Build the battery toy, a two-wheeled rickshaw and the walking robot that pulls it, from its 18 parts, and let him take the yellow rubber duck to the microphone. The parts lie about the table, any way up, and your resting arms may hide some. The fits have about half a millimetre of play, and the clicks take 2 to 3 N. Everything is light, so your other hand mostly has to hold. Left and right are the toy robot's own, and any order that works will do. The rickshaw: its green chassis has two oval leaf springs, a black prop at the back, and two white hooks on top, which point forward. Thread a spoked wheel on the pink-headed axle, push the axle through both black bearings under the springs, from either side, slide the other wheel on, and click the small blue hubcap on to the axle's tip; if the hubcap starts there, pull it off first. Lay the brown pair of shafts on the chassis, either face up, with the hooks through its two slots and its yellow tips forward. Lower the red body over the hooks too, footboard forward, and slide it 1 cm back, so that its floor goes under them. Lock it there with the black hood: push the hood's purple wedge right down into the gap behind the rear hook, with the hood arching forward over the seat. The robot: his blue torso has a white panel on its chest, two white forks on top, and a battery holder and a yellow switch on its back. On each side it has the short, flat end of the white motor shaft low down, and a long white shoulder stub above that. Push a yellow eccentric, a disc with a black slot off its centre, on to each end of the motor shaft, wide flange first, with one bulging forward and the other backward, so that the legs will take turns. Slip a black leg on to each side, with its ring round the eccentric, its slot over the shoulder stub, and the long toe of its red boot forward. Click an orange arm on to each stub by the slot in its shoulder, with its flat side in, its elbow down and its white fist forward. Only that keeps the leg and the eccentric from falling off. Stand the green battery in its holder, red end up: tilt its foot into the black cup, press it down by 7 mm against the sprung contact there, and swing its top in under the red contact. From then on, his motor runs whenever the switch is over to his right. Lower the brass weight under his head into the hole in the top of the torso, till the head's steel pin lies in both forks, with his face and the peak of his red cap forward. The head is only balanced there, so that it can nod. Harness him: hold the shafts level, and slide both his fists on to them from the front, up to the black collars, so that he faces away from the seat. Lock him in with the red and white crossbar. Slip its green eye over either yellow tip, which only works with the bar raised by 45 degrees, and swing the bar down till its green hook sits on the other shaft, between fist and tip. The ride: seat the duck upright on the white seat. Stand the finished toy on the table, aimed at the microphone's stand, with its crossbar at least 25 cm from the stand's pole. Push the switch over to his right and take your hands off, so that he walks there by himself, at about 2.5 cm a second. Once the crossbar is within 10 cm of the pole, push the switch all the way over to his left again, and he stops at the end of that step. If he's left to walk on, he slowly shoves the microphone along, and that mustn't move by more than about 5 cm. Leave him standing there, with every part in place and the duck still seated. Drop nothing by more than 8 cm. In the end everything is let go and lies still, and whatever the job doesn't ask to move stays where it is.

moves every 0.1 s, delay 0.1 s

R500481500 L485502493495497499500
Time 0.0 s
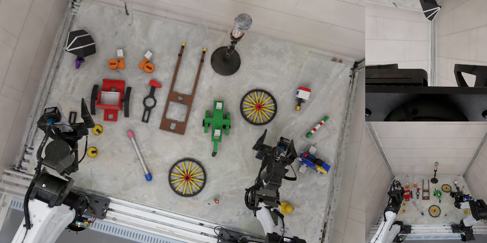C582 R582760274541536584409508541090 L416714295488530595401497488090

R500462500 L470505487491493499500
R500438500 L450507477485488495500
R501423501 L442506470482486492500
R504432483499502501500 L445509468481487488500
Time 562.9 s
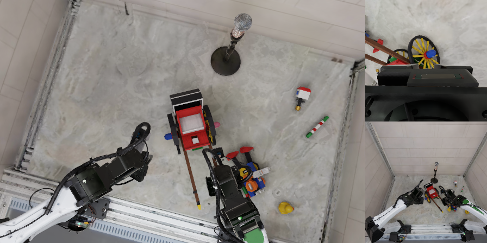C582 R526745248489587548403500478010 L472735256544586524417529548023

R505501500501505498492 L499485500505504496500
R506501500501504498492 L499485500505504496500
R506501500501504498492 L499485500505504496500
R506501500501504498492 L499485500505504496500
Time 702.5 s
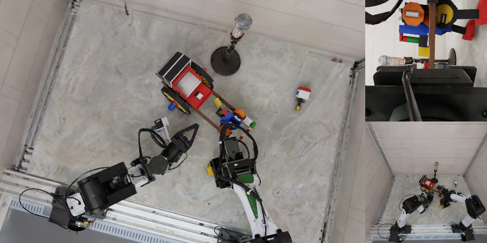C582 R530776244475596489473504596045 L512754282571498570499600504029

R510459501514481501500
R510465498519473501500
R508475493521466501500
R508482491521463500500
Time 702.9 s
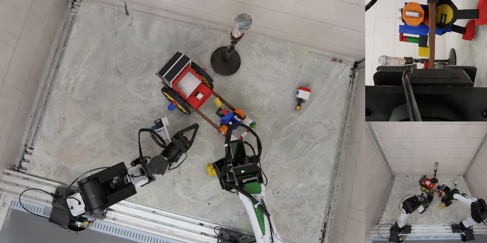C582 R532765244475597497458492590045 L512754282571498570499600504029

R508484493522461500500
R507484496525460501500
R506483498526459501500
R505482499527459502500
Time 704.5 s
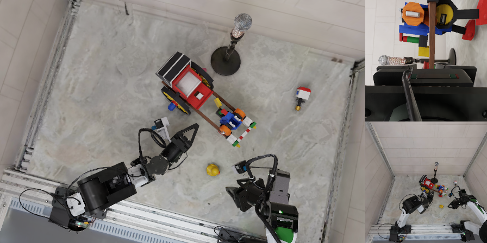C582 R540752232451583525419468450045 L512754282571498570499600504029

R490520512533462501500
R491528521535466500500
R489528526533473500500
R488523530530479500500
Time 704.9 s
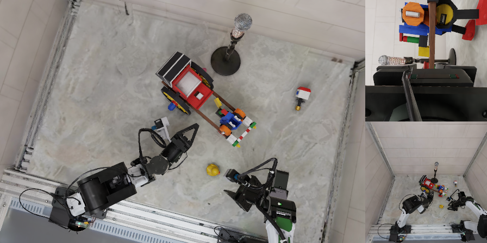C582 R539762231442578523442481421045 L512754282571498570499600504029

R486512530525487501500
R483505526519491502500
R487496521514495503500
R491492516510497504500
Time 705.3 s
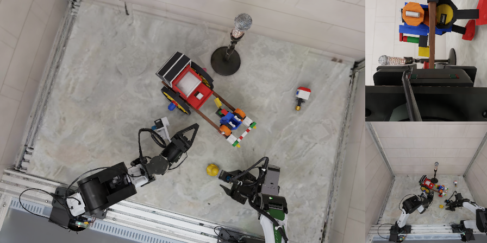C582 R536771235441576527453495412045 L512754282571498570499600504029

R495491511507499505500
R495491507505499505500
R494492504504499505500
R494492503503499505500
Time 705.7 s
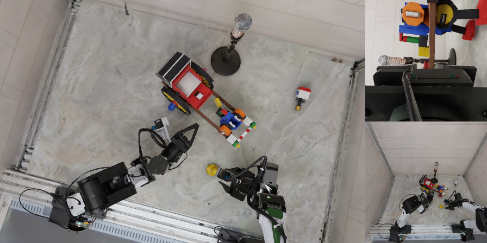C582 R535771238441575531454501411045 L512754282571498570499600504029

R494492503503499505500
R494491503503499505500
R494491503503499505500
R494491503503499505500
R494491503503499505500
R494491503503499505500
R495492502503499504500
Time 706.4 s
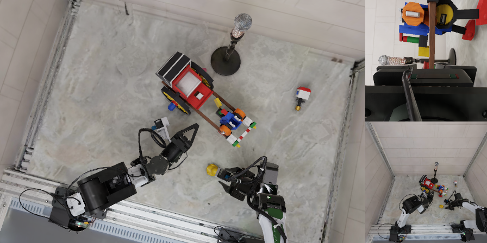C582 R535771238441574531454500411045 L512754282571498570499600504029

R495493502503499504500
R496493502503499504500
R496493502503499503500
R496493502503499503500
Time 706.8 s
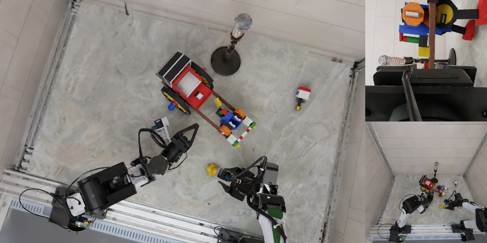C582 R535771238440574531454500411045 L512754282571498570499600504029

R496493502503499503500
R496493502503499503500
R496493502503499503500
R496493502503499503500
R497494502502499503500
R498495502
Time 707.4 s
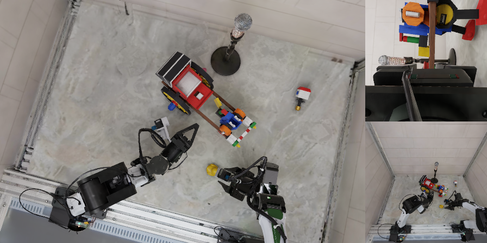C582 R535770238439572532454500411045 L512754282571498570499600504029

R499497501
R500498501
R500498501
hold
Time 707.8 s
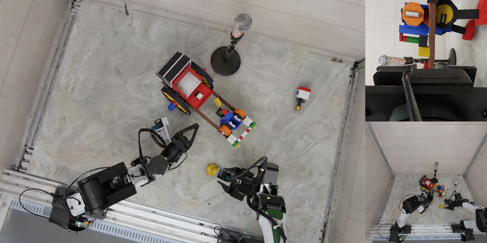C582 R534769239438571532454500411045 L512754282571498570499600504029

R496503504
R492507506501501500500
R490510508
R494511507
R497510509500503499500
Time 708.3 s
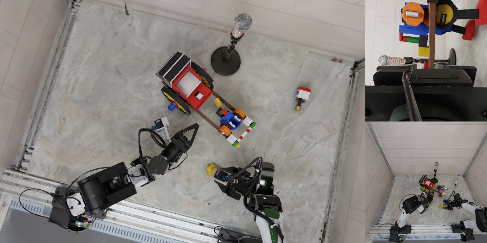C582 R531770239437570532455501411045 L512754282571498570499600504029

R498509508500503498500
R498509507500502498500
R499510507500502498500
R499511507500502497500
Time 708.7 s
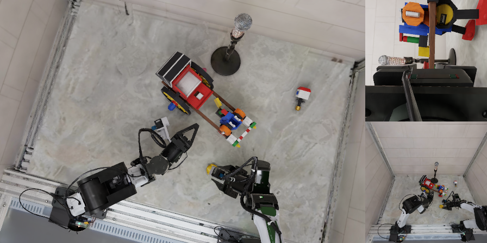C582 R529772240436569533455500411045 L512754282571498570499600504029

R499511506500502497500
R500509505500502497500
R503507505500502497500
R504506504500502497500
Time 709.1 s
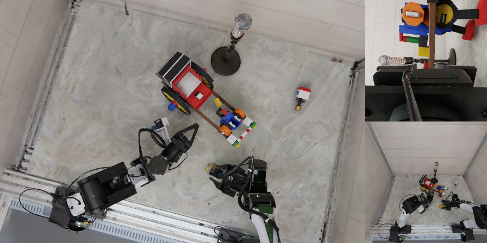C582 R527774241436569533454500411045 L512754282571498570499600504029

R504506503499502497500
R504506502499502497500
R504506502499502497500
R504506502499501497500
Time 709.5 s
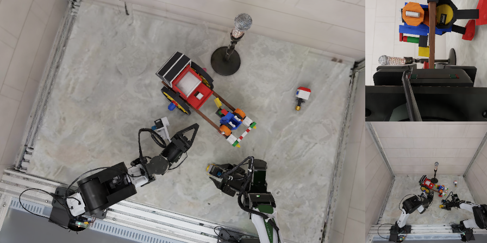C582 R528774242436569534454501411045 L512754282571498570499600504029

R504506502499501497500
R504506502499501497500
R504505502499501497500
R504505502500501497500
R504505502500501497500
R504505502499501497500
R504505502499501497500
R504505502499501497500
R504505502499501497500
R504505502499501497500
